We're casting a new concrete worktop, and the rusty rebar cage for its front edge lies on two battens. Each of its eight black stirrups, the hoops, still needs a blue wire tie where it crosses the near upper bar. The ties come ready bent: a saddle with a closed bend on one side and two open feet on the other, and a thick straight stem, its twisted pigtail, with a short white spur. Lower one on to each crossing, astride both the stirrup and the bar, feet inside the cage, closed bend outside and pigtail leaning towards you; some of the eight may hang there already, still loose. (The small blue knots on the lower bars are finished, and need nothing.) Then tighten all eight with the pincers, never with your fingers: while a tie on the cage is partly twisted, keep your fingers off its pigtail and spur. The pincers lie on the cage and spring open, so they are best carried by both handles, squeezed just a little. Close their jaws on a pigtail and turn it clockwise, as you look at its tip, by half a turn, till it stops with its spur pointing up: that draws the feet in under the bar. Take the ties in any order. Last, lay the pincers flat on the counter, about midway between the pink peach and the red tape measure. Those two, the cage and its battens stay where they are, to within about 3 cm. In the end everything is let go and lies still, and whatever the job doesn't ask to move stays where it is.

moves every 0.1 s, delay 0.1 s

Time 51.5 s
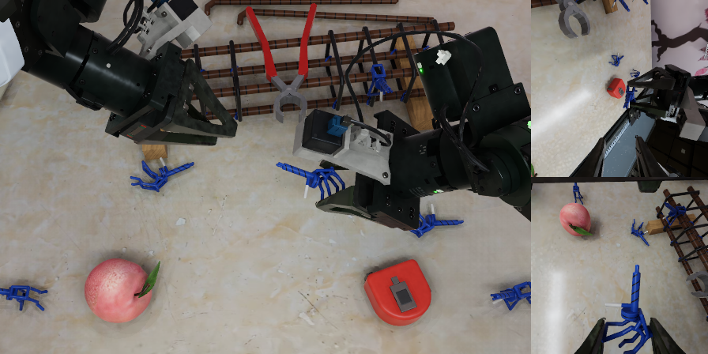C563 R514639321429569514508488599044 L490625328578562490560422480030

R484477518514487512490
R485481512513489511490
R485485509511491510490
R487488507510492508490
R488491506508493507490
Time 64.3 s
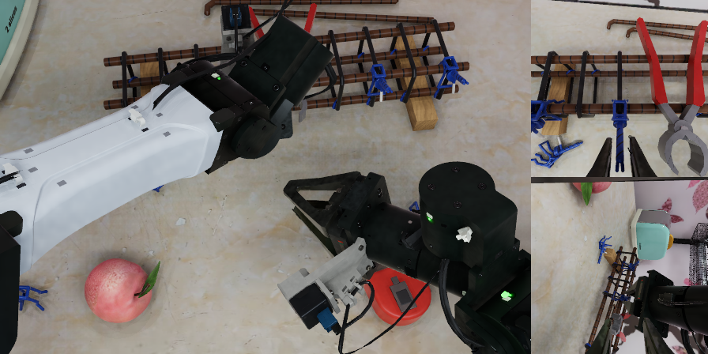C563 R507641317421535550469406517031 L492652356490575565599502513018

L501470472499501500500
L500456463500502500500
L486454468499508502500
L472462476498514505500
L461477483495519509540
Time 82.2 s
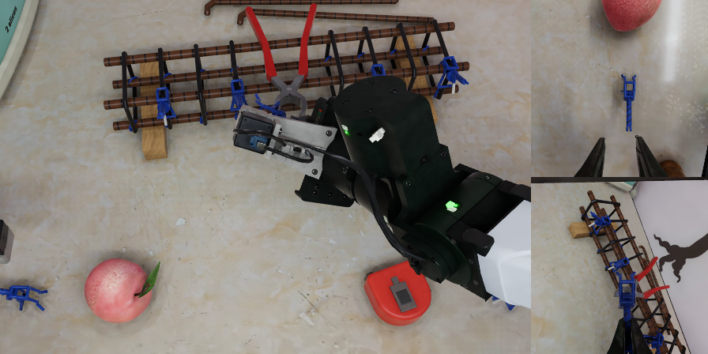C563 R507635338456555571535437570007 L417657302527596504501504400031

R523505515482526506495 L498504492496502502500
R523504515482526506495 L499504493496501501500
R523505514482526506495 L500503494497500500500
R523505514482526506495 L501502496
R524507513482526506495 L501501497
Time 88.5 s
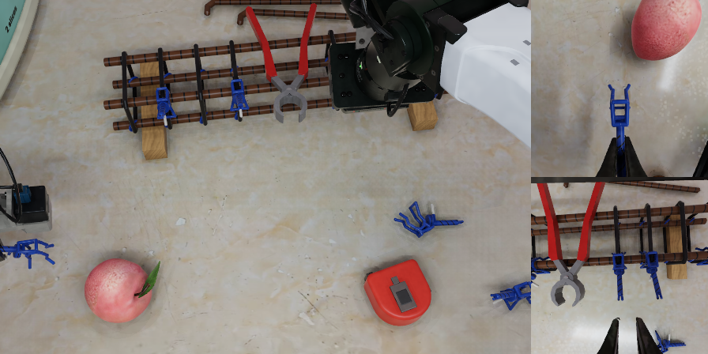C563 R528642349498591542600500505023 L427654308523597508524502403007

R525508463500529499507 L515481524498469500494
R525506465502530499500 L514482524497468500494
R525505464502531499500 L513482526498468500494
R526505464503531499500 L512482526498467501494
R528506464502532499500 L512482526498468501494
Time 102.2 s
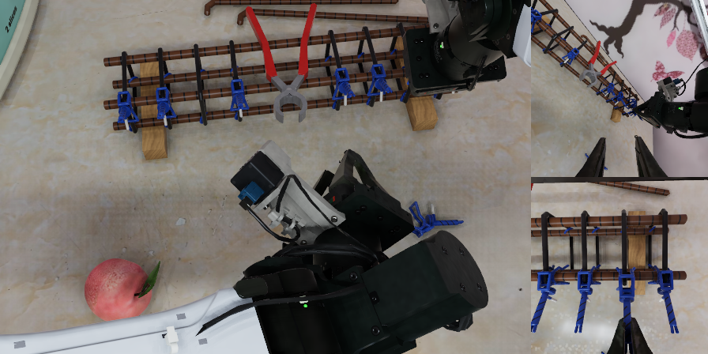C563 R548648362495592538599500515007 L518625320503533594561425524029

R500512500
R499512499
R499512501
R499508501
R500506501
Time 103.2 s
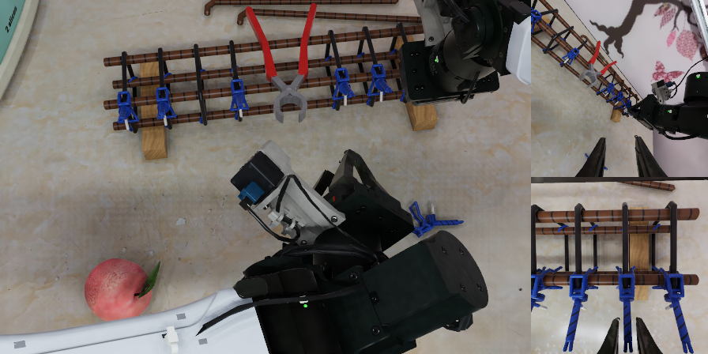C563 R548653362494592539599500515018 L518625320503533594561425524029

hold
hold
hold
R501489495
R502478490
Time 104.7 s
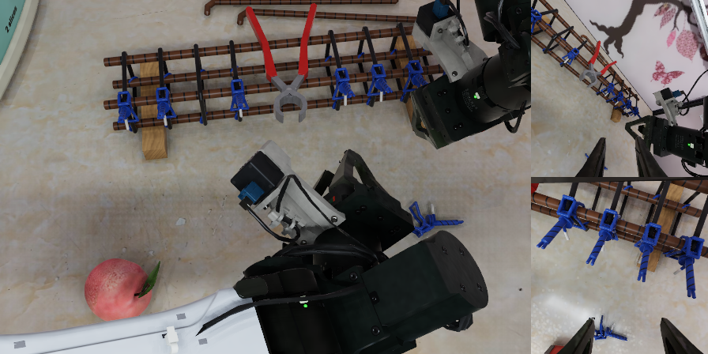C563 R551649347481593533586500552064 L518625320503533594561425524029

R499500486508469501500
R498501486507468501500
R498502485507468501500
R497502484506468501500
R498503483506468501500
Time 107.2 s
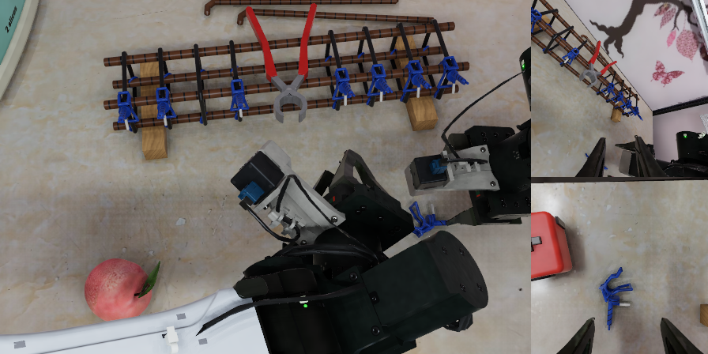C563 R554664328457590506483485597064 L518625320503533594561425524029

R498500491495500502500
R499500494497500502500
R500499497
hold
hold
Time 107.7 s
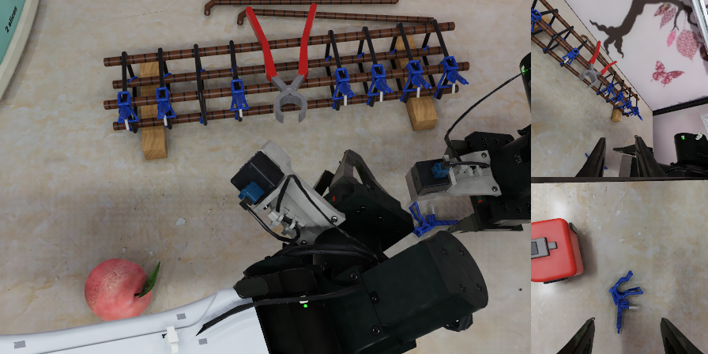C563 R554663325455589502483489598064 L518625320503533594561425524029

hold
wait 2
R494512502
R487524502
R483532502
R481533503
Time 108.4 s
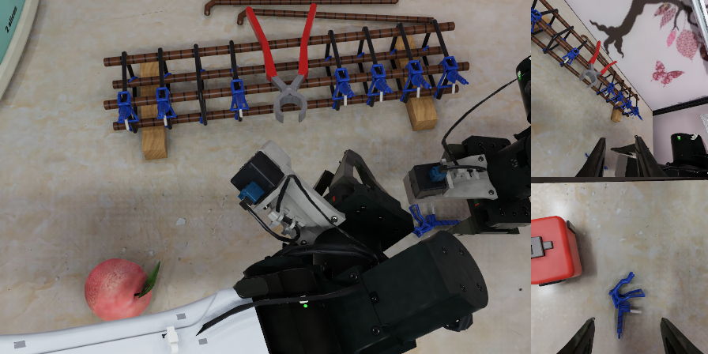C563 R552669324455589501482490598064 L518625320503533594561425524029

R484523506
R489515509503502500500
R493508508503502500492
R495504506502502499492
R496503502501501499495
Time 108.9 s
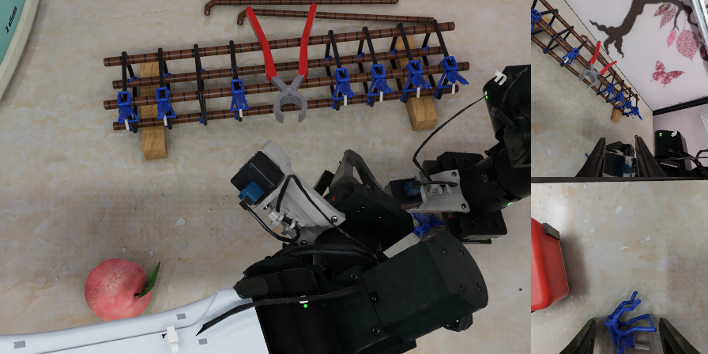C563 R549675326455589502483489598057 L518625320503533594561425524029

R496502500
R497503500
R498503500
R498503500500501499472
R500502500500501499472
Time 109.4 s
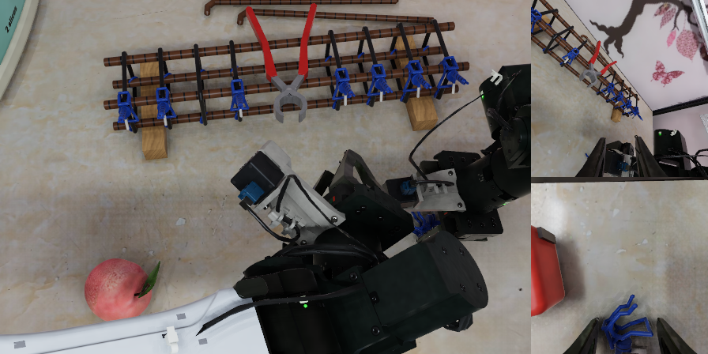C563 R548675326454589502483489598044 L518625320503533594561425524029

R501502500500501499484
R501502499500500499485
R501502498500500499485
R501502498
R501502498
R501502498
R501502498
R501502498
R501496498
R501490498
R500476499
R499461501
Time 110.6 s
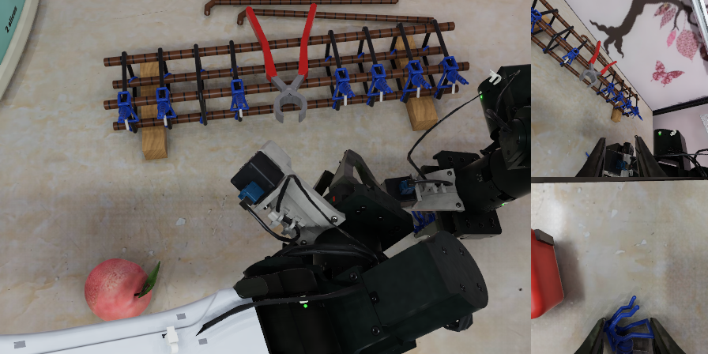C563 R548675326455589502484490598044 L518625320503533594561425524029

R497456505497507501490
R495457508494514503490
R493466506490519505490
R491472504487522506490
R488472505486523507490 L512503504
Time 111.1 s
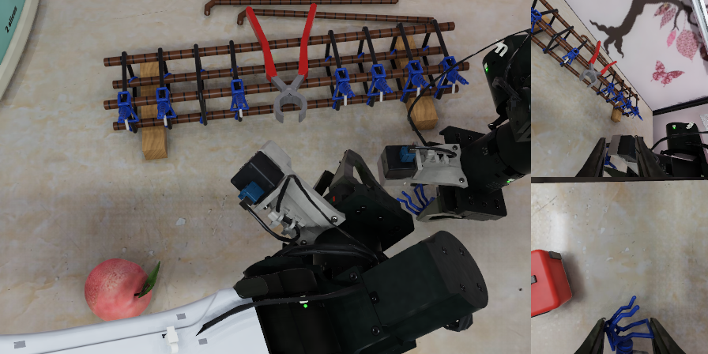C563 R546665328455589501499498600044 L518625320503533594561425524029

R486471508486524508490 L523506507
R485471509486524509490 L534509511
R485474508485524509490 L538510512
R485475507484524510490 L526505508
R485475507484524510490 L514500504
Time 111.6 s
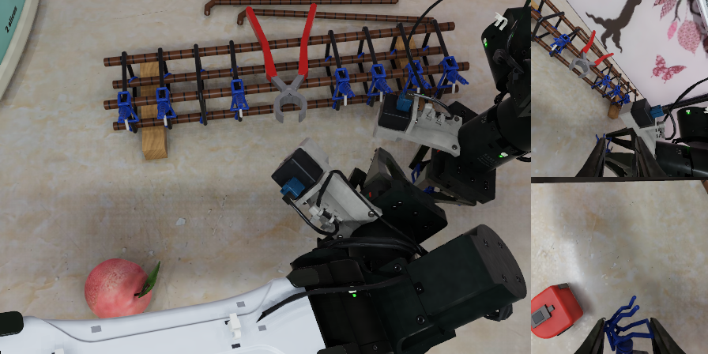C563 R543657331450587501527514595044 L528630323503533594562425525029

R485474509485525510490 L505497501
R485474509485525509490 L504495501
R485474510485524509490 L504495501
R485473510485524509490 L504496501
R485473511486524510490 L502500501
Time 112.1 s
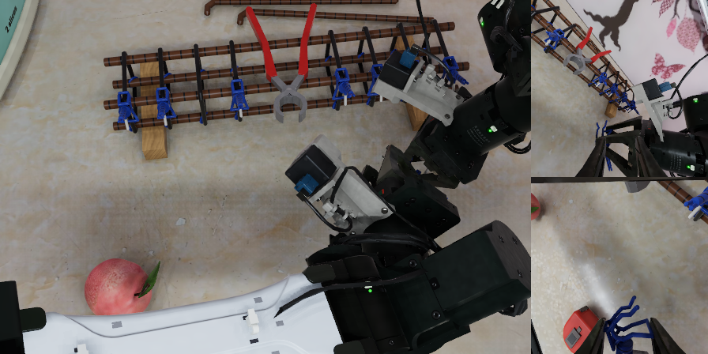C563 R539651334445584501552533579044 L529628323503533594561425524029

R485473510486524510490 L501502500
R485473510486524510490 L500503500
R485472511486524510490
R485472512486524509490
R485472512486524509490
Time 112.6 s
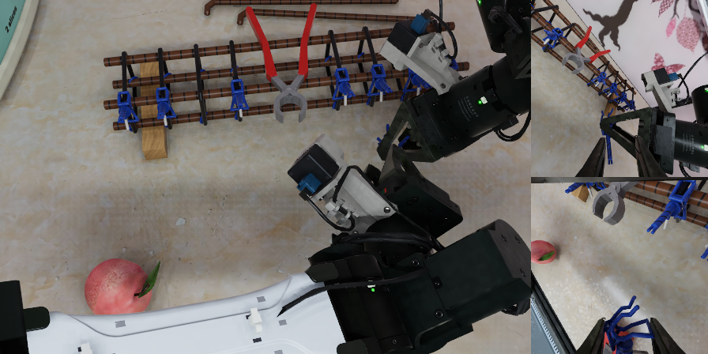C563 R534645337441581504570548553044 L530629323503533594561425524029

R488477510491518508490
R489478509492516508490
R491479509493515507490
R490477511494514507490
R491478511498510506490
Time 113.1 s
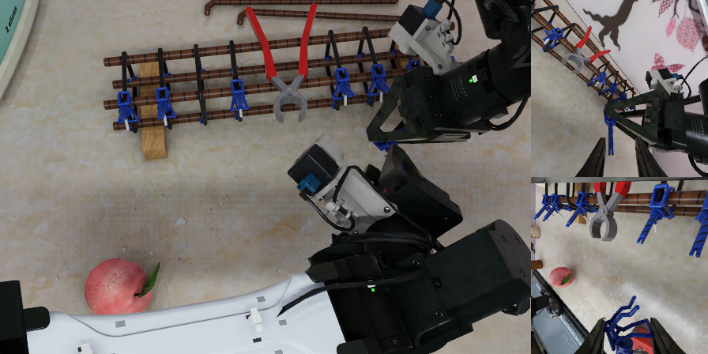C563 R532641338439579506577557528044 L530629323503533594561425524029

R491479510498509506490
R492480509498509506490
R491478511498510506490
R491477512499510506490
R492478511500508506490
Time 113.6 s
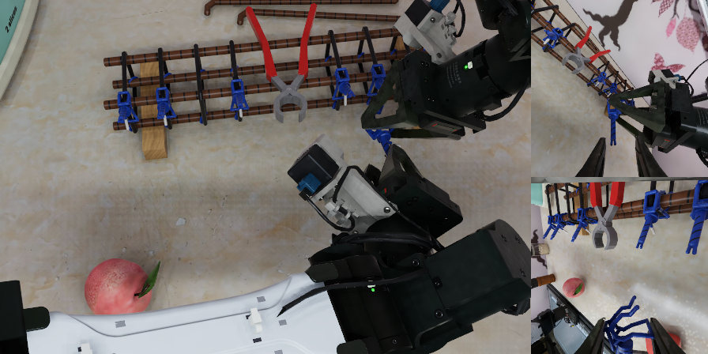C563 R530639340438578508578561513044 L530629323503533594561425524029

R494481510502505505490
R495483509504502505490
R495483509505501504490
R495483509506500504490
R495483509506499504490
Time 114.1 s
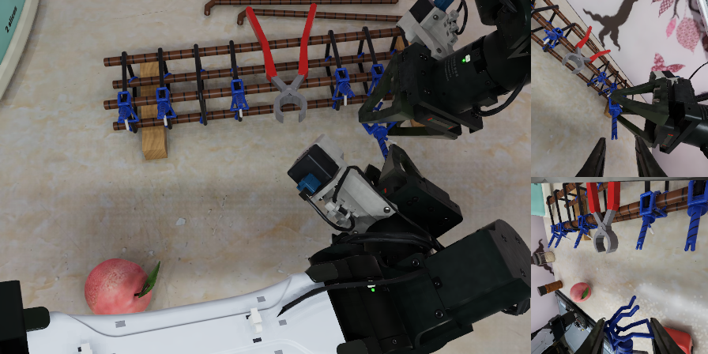C563 R529638340438578509578562506044 L530629323503533594561425524029

R496485508506499504490
R498490505504499503490
R499495502503499501490
R501496501
R501497501
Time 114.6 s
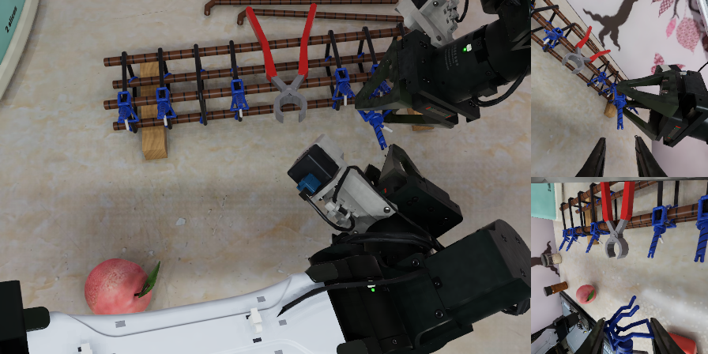C563 R528635342435575511576564509044 L530629323503533594561425524029

R501497500
R501498500
R501498500
R501498500
R501498500
R501498500
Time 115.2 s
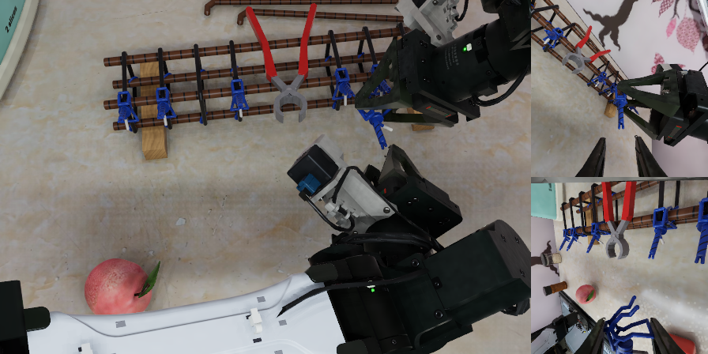C563 R528635342435575511576564511044 L530629323503533594561425524029

R501498500
hold
hold
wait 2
L501501509500500499500
L501502516499501498500
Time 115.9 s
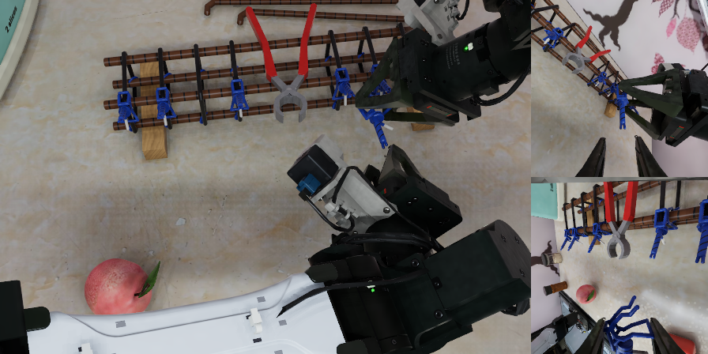C563 R528634342435575512576564511044 L530629323503533594561425524029

L501503520
L501507521
L502508519
L504509515
L504508513499503501500
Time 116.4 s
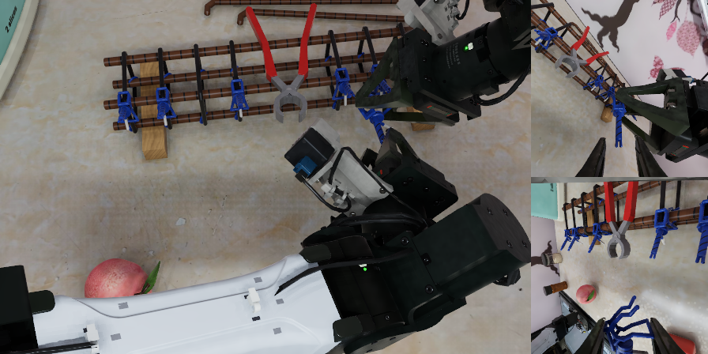C563 R528634342435575512576564511044 L530630329503533594559423524029

L504505512
L503505513
L502506513
L502506512
L502505509498501501495
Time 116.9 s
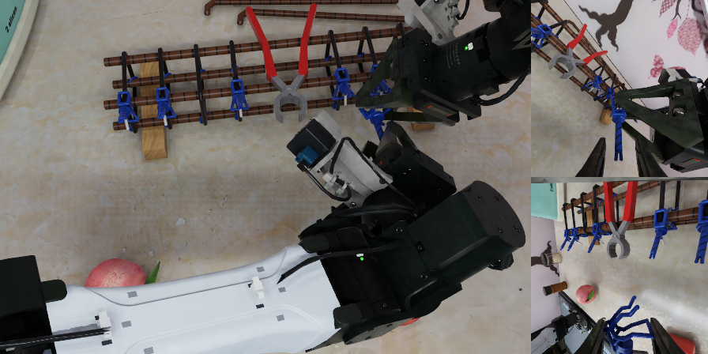C563 R528634342435575512576564511044 L530631332504532595559423523029

L502504506498501501495
L502503505
L502501505
L502500505
L502499504
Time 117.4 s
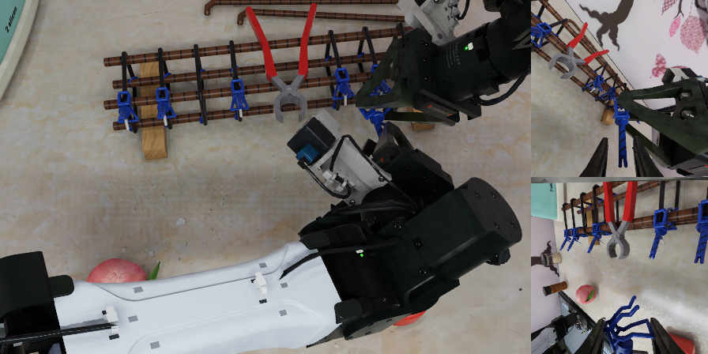C563 R528634342435575512576564511044 L530632333504533594560424524025

L501499503499501500475
L501499501500501500475
L501499500500501500491
L501499500500501500494
L500499500500501500494
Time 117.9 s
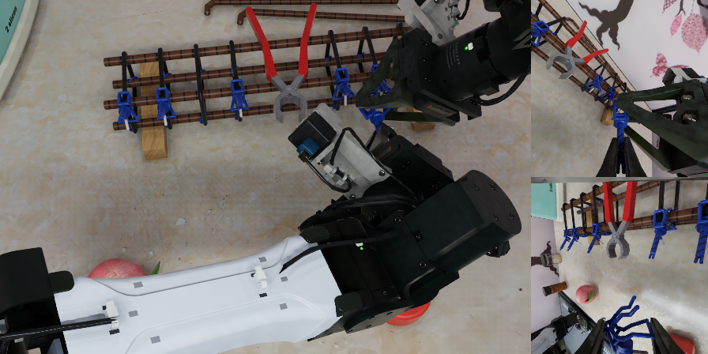C563 R528634342435575512576564511044 L530632334505534594560424524007

L500499500500500500494
hold
hold
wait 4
R500500499499500501525
R500500499499500501525
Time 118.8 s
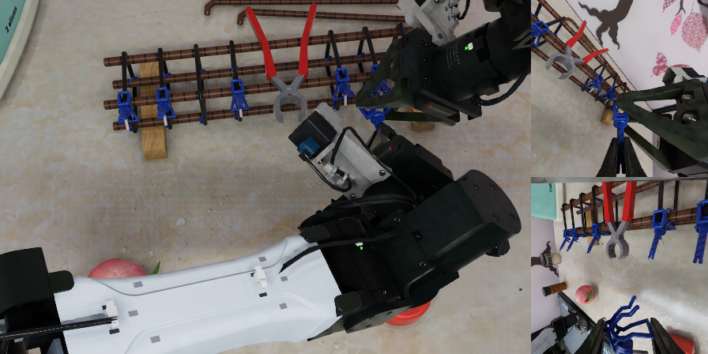C563 R528634342436575512576564511049 L531632334505534594561424524007

R499500499499500501519
hold
hold
hold
R503498499
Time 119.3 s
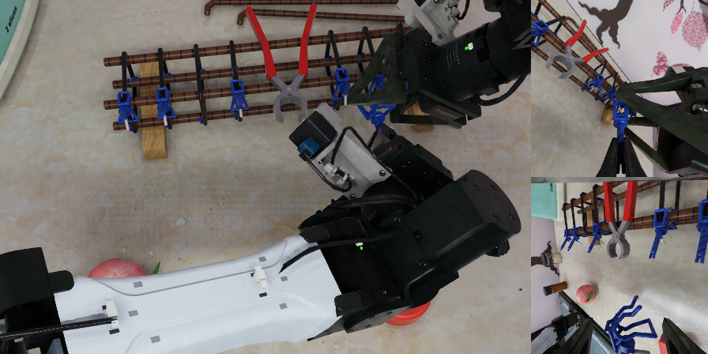C563 R528634342435575512576564511068 L531632333505534594561425524007

R505495499
R515485497500500500508
R526476496501500499508
R529476495501500499505
R525485492505501494500 L493499503499501501494
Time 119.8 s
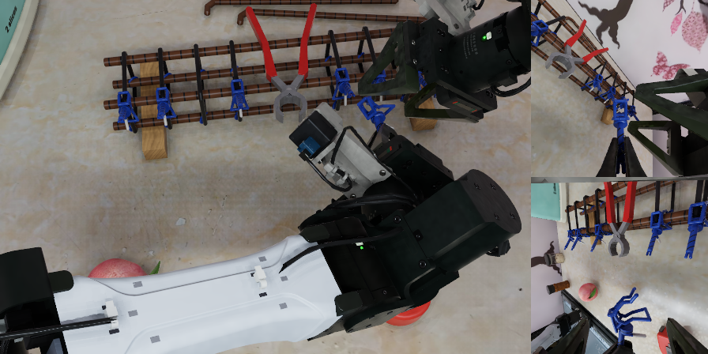C563 R534628343435575514576564510075 L531632334505534594561424524007

R519496490509502490500 L486499505498502504494
R519507491512504485500 L475492509494505509494
R521514496515505482500 L466483511490508514494
R516514504512504485500 L473479507492508511494
R516514508514505485500 L470483506490509513494
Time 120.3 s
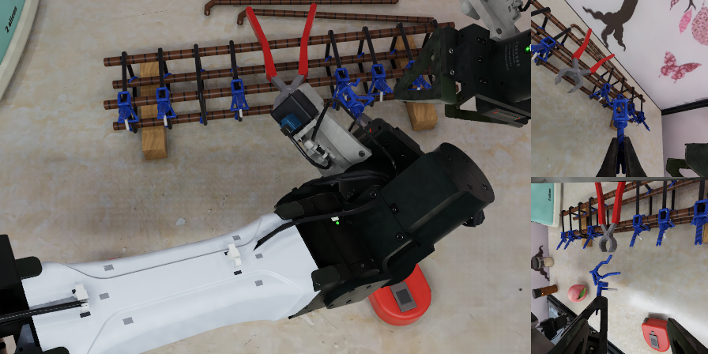C563 R541626338445580525583553514076 L522629339504541591567432528007

R518515510515506484500 L469493506488511516494
R515514506513505486500 L475501504489511515494
R516510508515506485500 L470501507489511516494
R518509510517506484500 L466501507488512517494
R516510509514506486500 L473502503490511514494
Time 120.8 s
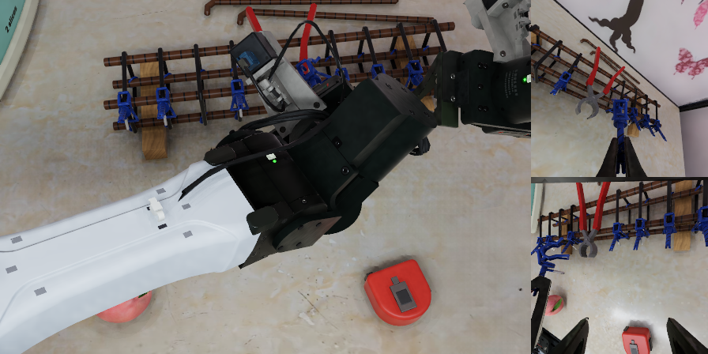C563 R545630337458582539591539517076 L511628344503552585580447529007

R518509509515506486500 L468501505489511515494
R519509511516507484500 L466502505488512517494
R517509509514506486500 L473502502489511514494
R517507509515506485500 L469499505489512515494
R520506511518507484500 L469495506489513515494
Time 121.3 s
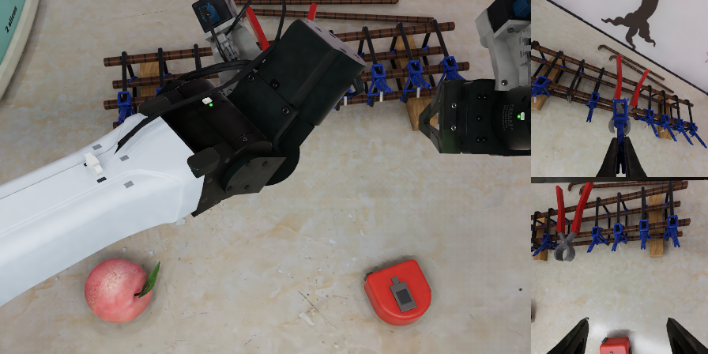C563 R550633337471581551596524516076 L498630349498564577590467529007

R517507509515506486500 L477492504491512511494
R518505509516507486500 L475495505491511511494
R517503511516507487500 L478500503491511512494
R517504509515507487500 L480503502491511512494
R513501510512505490500 L483506502492510510494
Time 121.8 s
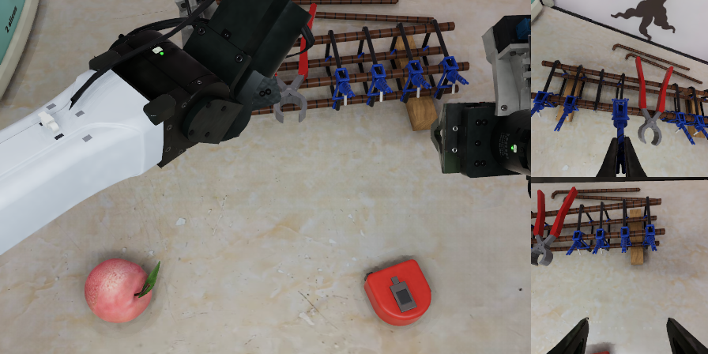C563 R554637336485576563599508514076 L487631352495572569596485523007

R510497511509504493500 L488510501493509509494
R507497510507503495500 L492512500493508507494
R505499507505503496500 L495512500494507506494
R505500506504503496500 L496513501495506505494
R505501505504503497500 L497513502495505505494
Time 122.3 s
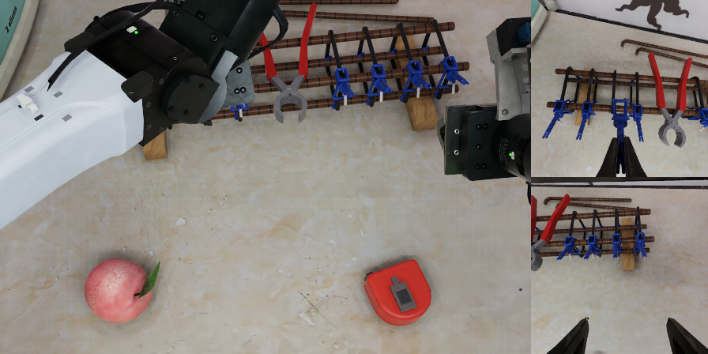C563 R556637338489573568599502513076 L482634353492576565598495517007

R504501503503502497500 L497512502496505504494
R502501502 L496513502496504504494
L497510501496504503494
L499509500497503502494
L501509499497503502494
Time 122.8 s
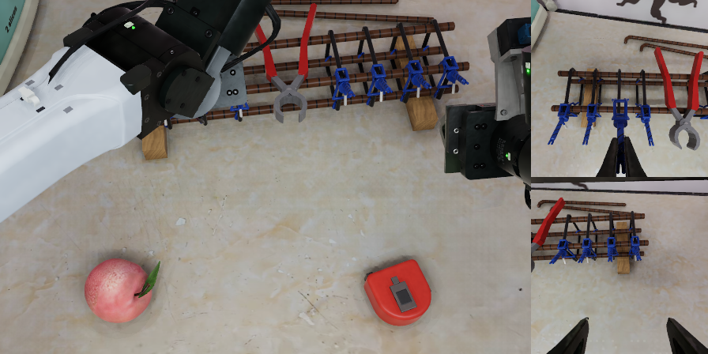C563 R557637339492571570599500511076 L480635354491577563599499515007

L502507499498502501494
L502507499498502501494
L502506500
L502505500
L501504500
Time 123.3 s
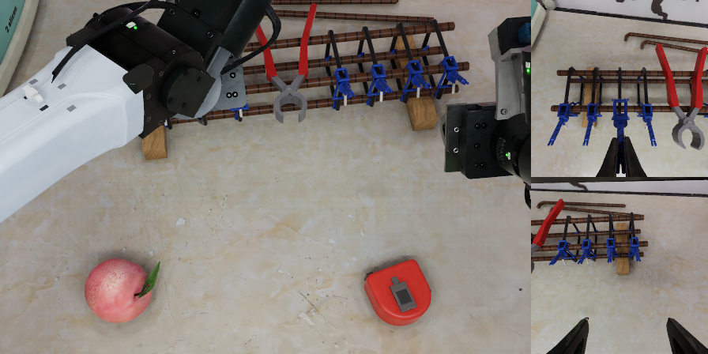C563 R557637339492571570599500511076 L480637354491578562599501513007

hold
hold
hold
hold
L499509499501500501494
L498519498502499502494
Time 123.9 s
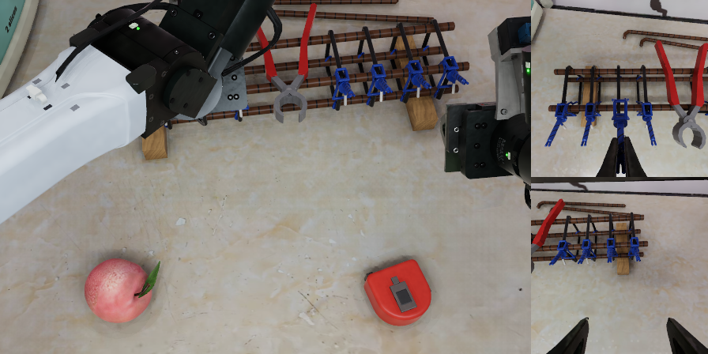C563 R557637339492571570599500511076 L480637354491578562599501513007

L498523498
L499519500503499501494
L501511504505499500494
L501511505505499499494
L500513505503499500494
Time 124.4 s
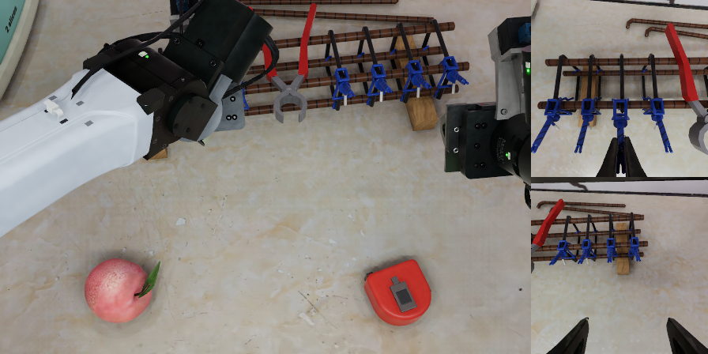C563 R557637339492571570599500511076 L479646353491578561599502513007

L500514505
L500516503
L500518501
L499513500
L500507501
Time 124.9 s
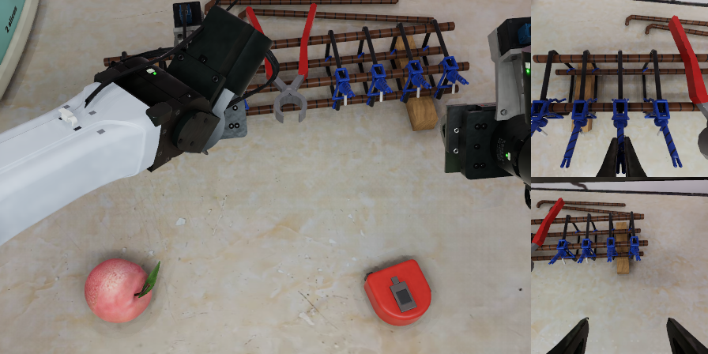C563 R557637339492571570599500511076 L480651354491578562599502513007

L500502501502500501514
L500502501502500501511
L499502500501499501509
L499503499
L498503499
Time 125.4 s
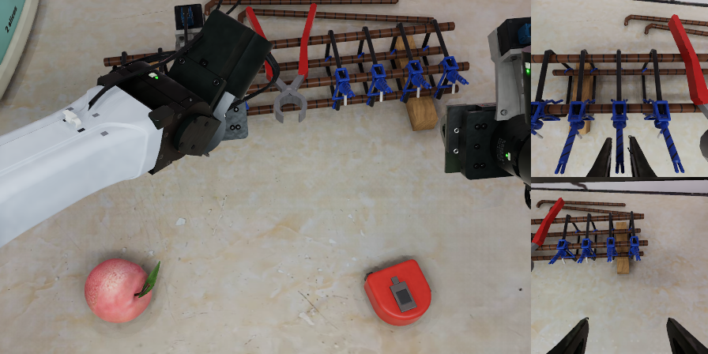C563 R557637339492571570599500511076 L480651355491577563599501513018

L498503499
L498502499
hold
L501492493
L503484485
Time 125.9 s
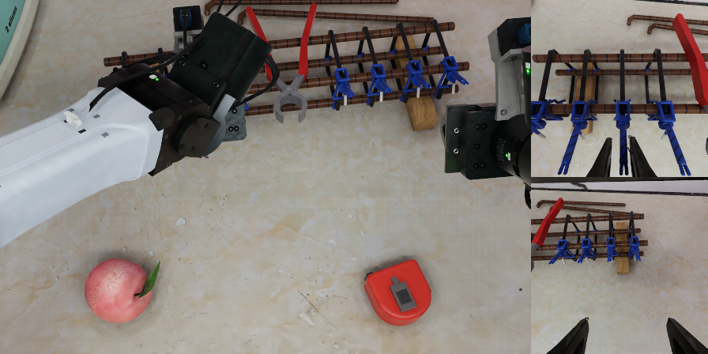C563 R557637339492571570599500511076 L479652354489577563599502514018

L504470474
L506456464
L504456472
L501464484503499497500
L497477494502499498500
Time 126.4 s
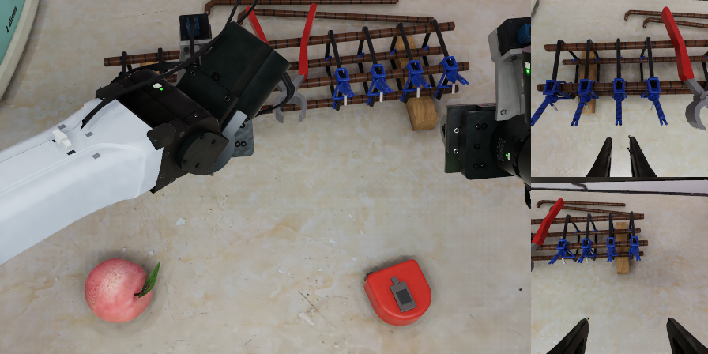C563 R557637339492571570599500511076 L482644345490577562599503512018

L497486497
L498486498
L499486498
L500485499
L500486500502499497500
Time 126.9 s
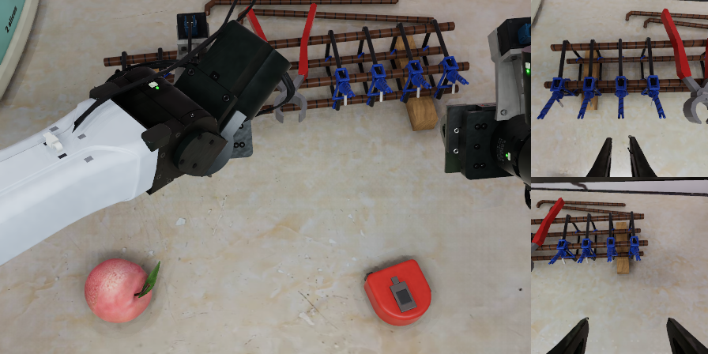C563 R557637339492571570599500511076 L481643344489578562599504513018

L501490501
L501496501
hold
L500503500
L500503500
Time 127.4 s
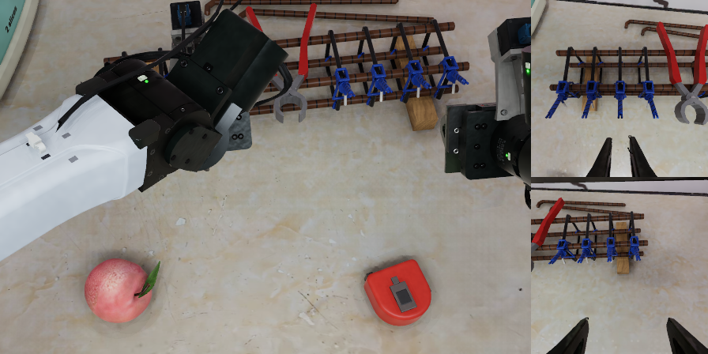C563 R557637339492571570599500511076 L481640345490577563599502514018

L500503500
L500503500
L500503500
L500503500
L500502500
L500503500
L500503500
L500502500
L500502500
L500502500
L500502500
L500502500
L512503510499502500540
L524503519499503500540
L534503528499503500540
L525502519499503500520
